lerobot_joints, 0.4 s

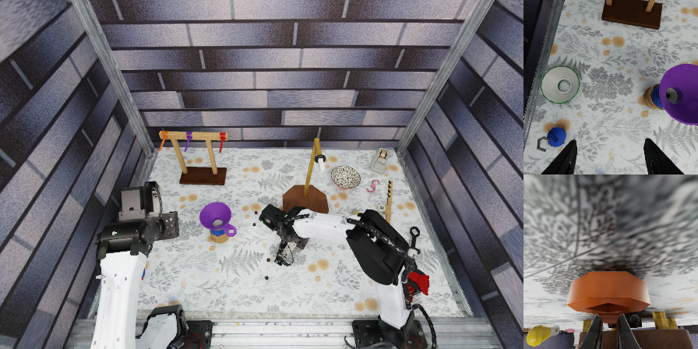R joints 49 117 77 -46 29 -97, 309 -68 20, 40 -27 -88, 57 82 1, 14. L joints 8 54 63 -64 0 0, 239 334 229, 56 8 -82, 13 -99 0, 61. Camera -120 59 893, 63 0 -78, 0 -100 0
{"right_j1.pos": 49.5, "right_j2.pos": 116.6, "right_j3.pos": 76.9, "right_j4.pos": -46.1, "right_j5.pos": 29.2, "right_j6.pos": -96.9, "right_grip.pos": 15, "left_j1.pos": 7.6, "left_j2.pos": 54.5, "left_j3.pos": 63.4, "left_j4.pos": -63.8, "left_j5.pos": 0.4, "left_j6.pos": -0.2, "left_grip.pos": 64}

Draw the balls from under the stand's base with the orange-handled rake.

{"right_j1.pos": 52.0, "right_j2.pos": 115.6, "right_j3.pos": 76.0, "right_j4.pos": -48.5, "right_j5.pos": 28.4, "right_j6.pos": -92.7, "right_grip.pos": 0, "left_j1.pos": 7.6, "left_j2.pos": 54.5, "left_j3.pos": 63.4, "left_j4.pos": -63.8, "left_j5.pos": 0.4, "left_j6.pos": -0.2, "left_grip.pos": 65}
